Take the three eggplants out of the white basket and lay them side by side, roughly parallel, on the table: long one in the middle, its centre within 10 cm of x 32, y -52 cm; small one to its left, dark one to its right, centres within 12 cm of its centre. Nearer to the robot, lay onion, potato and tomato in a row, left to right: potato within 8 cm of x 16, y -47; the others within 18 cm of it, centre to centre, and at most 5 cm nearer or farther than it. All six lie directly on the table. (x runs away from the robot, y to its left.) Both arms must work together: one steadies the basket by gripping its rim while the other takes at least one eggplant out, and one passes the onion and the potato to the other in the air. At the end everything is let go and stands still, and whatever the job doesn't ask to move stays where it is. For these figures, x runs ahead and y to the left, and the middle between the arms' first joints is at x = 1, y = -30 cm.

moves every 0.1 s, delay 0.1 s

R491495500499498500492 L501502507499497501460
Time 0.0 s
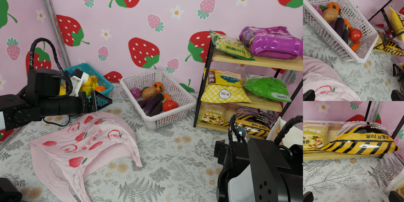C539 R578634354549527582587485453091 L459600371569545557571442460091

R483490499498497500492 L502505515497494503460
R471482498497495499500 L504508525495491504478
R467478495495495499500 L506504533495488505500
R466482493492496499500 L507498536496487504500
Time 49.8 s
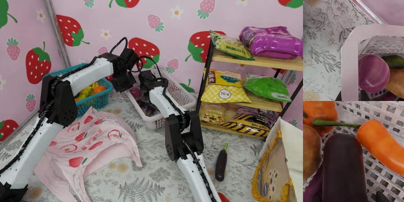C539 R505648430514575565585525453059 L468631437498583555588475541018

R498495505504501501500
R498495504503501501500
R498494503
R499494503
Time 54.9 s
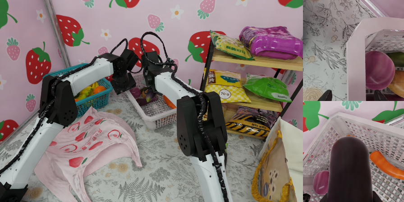C539 R506616426509560579582541460044 L467633435497585553588477542050

R496498492 L502483503504500498500
R492493485 L500474498504500498500
R485482467499500499490 L498457491503502500500
R480465452 L496443486504505501500
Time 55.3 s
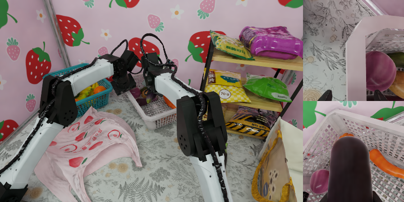C539 R506619424509563577582539459044 L467634435497585553588477542050

R480451446503501499490 L498442486504509503500
R486445449506502501490 L501448488505514505500
R498456452505504500490 L503458491505516506500
R505475466503505500490 L503471492503513506500
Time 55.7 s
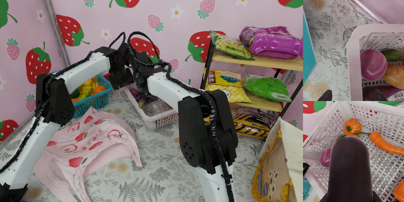C539 R498610408507563577585537462044 L466624434498584554591479536050

R513489467501505499490 L504478491503514506500
R516496463500504499490 L506480490502516507500
R519496456500504499490 L509477490503518507500
R513485469504504500490 L511472494505515504500
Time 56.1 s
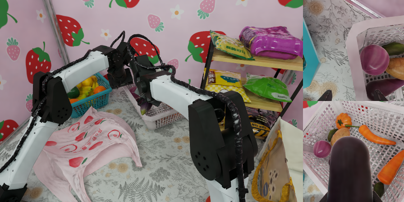C539 R502611397510567574585533459044 L465624432498585553596486525050

R513483473506503501490 L512471493505515504500
R517491473506503501490 L512472493505516505500
R524502466503502500490 L513473492505518506500
R519498475504502500490 L512474493505515504500
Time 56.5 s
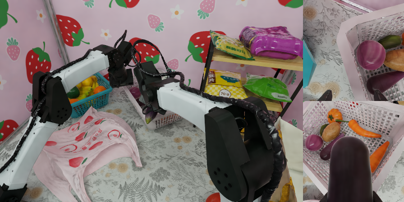C539 R507612386511567573585531458044 L467622431500585553599492512050

R518497479504502500490 L512474493505515504500
R523500481504502500490 L513474493506516504500
R529508475502501499490 L514475493506518505500
R523504481 L513475493506515504500
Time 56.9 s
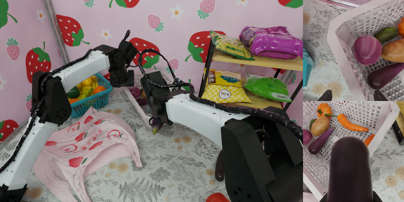C539 R513616378513568572585530457044 L469622429502585553600498499050

R520504483503500500490 L514475494506515503500
R520506484502499500490 L514476494506516504500
R527514478501499499490 L515477493506518505500
R521509484 L514476495506515503500
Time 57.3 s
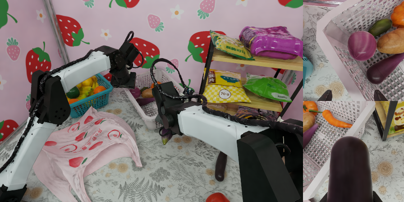C539 R521621371515569570585527455044 L471622428503585553599505486050

R519509486501498499490 L514477494506515503500
R520511487501498499490 L514477494506516503500
R526517483500498498490 L515479493506517504500
R520513486 L515477494506514503500
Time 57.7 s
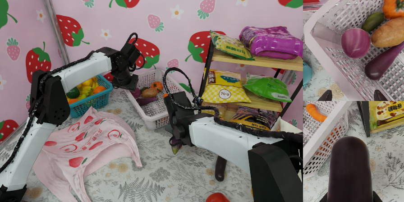C539 R530627366517571568586524454044 L473623427505585552596511473050

R518512488501498499490 L516478494506515503500
R520513489501497499490 L516479494506516504500
R527519485499498498490 L517481494506518504500
R519514489 L514481494505515503500
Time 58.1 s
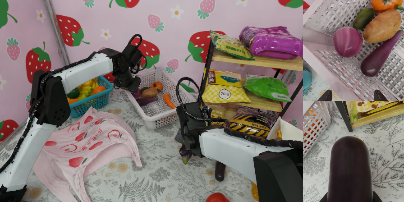C539 R538634361518574565586520453044 L476624425507585552591516461050

R515517492500497498490 L515484493505515503500
R513518494501497499490 L516483494506515503500
R515523492500497498490 L516485493505516504500
R514522493 L516482494506515502500
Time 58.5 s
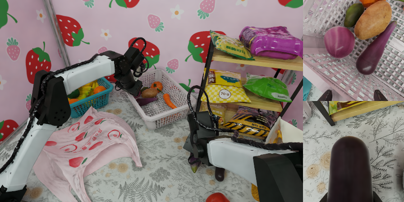C539 R545640357519575563587517453044 L478626424508586551584522450050

R506520498 L517485493505515503500
R501518501 L517488493505515503500
R498515502 L518490493504515503500
R498513501 L517492493504514503500
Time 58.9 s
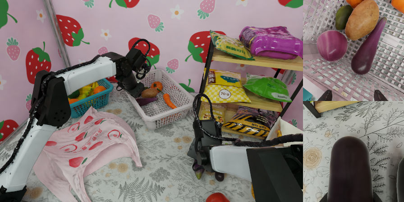C539 R548647355520576562588515454044 L480627423510585551576526441050

R498509501 L514492494503511502500
R498505500 L513494495503509502500
R499503500 L514494495503508501500
R499503498 L514496495503508501500
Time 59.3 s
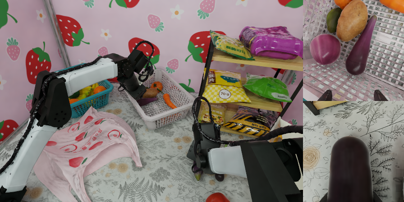C539 R548649356519575563588515455044 L483627421512585551570529434050

R499504497 L515497495503508501500
R499504496 L512497496503507501500
R499503497 L510495498503505500500
R499501499 L509495499502504499500
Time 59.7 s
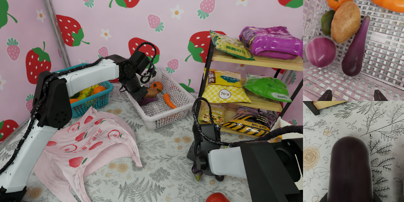C539 R548649356519575564588516455044 L484628420513585550565531431050

R499502499 L508493499502503499500
R499502499 L508493499502503499500
R500502499 L508493500502502499500
R500501499 L508493500502502498500
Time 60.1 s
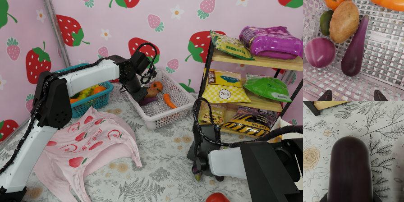C539 R548649356519574564588516455044 L485628420513585550564532430050

R500501499 L507493500502501498500
R499501499 L504494501
L502495502
L501495502
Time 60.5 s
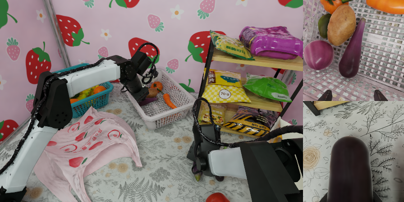C539 R548649356519574564588516455044 L486628419514585551564532430050

L500496502
hold
hold
hold
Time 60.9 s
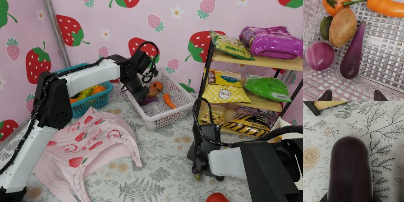C539 R548649356519574564588516455044 L487627420515584552564532430050

R500501499499501500514 L499500500500500500505
R500501499499501500513 L499500500500500500505
R501501499499501500510
hold
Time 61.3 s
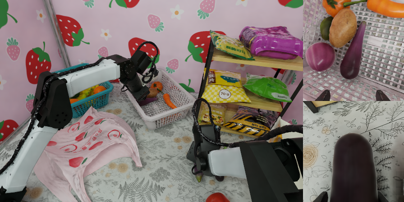C539 R548650355519575563588515455056 L487627420515584552564532430055

R501497502
R500498502
R501488500 L500507503500502502500
R502479497 L501513507501504503500
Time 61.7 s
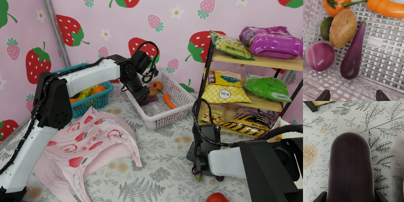C539 R548650355519575563588515455056 L487627420515584552564532430055

R502465493 L504522514501505505500
R501452493 L506532519501505505500
R500449492 L506542522501505506500
R500460478 L502546521500503506500
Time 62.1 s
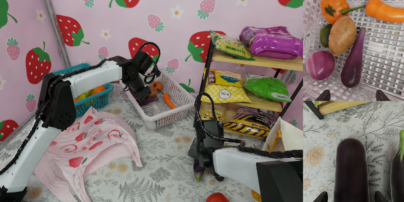C539 R548641353519575564588516455056 L489630423516583553559535428055

R499474465 L502542523500502504500
R498482456497500499500 L502537525
R502491451496500499500 L501531521
R506501447495501498500 L499527516
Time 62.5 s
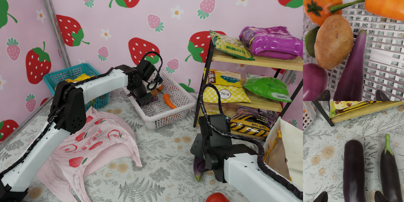C539 R547629346517572567588519457056 L491641429515583553556537426055

R508506446495502498500 L499523511
R507508461495501498500 L498518506
R507507464496501498500 L495517501497500503500
R508506467496501498500 L493517499496499503500
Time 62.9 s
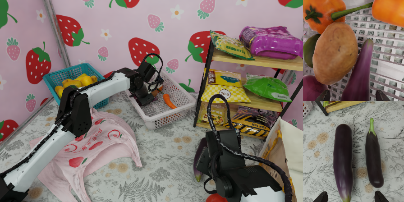C539 R548627332517572567588519456056 L493644433516582556557539427055

R508507465496501498500 L493516499496499503500
R507504469497501498500 L493516499496499503500
R506505474497501498500 L493517499496499503500
R505508481496501498500 L492517497496499503500
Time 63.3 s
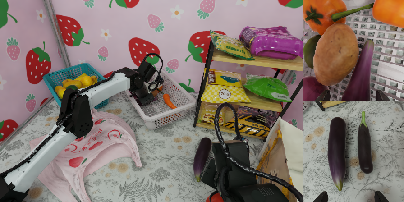C539 R549626323517572567588519456056 L492644434515582555556539427055

R505507484496501498500 L495511498497500502500
R505505486497501498500 L498505499
R504503487
R504501488
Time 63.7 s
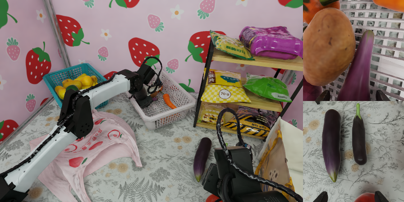C539 R550627319518574565588518456056 L491648433513584553556538426055

R504501489
R504500489
R504500492
R504500495
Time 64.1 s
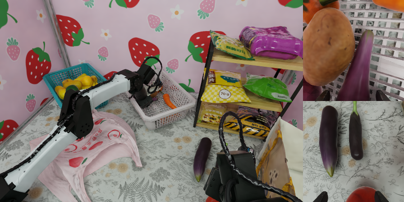C539 R550627316518575564588517456056 L491648433513584552556537426055

R503500497
R503499499
R502499500
R503498500
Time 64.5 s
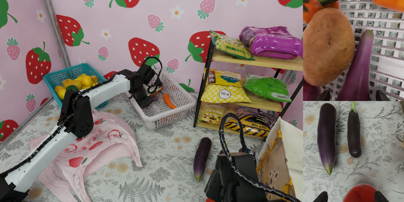C539 R550627315518575563588517455056 L491648433513584552556537426055

R502499500
hold
hold
hold
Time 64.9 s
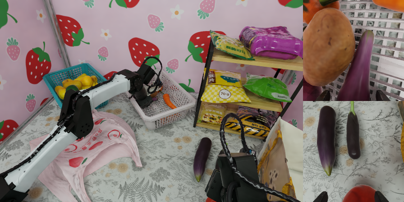C539 R551627315519574564588516455056 L491648433513584552556537426055

hold
L500499500501500500470
L500499500501500500470
L500499500501499500484
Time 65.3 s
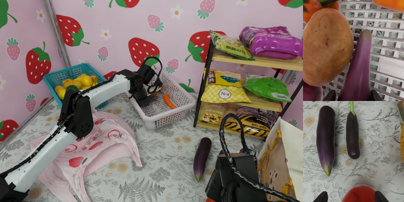C539 R551627315520574564588516455056 L491648433514584553556538426039

L499499498500499500489
L499497498500500500489
L500496497500500500489
L500496498
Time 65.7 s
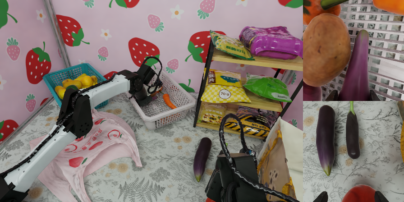C539 R551627314520575564588516455056 L491648434514583553556538426036

L500495498
L500495498
L500494498
L501485497501500498490
L502475497502500497490
L503454497506500495490
L505432499509500492490
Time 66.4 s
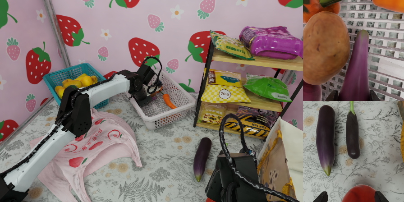C539 R551627314520575564588516455056 L490648433514584553555538426036

L510413495512499490490
L513419498512499490490
L513420492512499490490
L515437487510499492490
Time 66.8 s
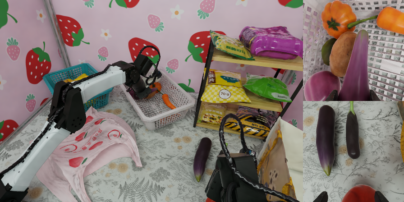C539 R551627314520575564588516455056 L491633433518579558558539429036

L516445482509500493490
L514455487508500494490
L510463494507499494490
L506468501507498494490
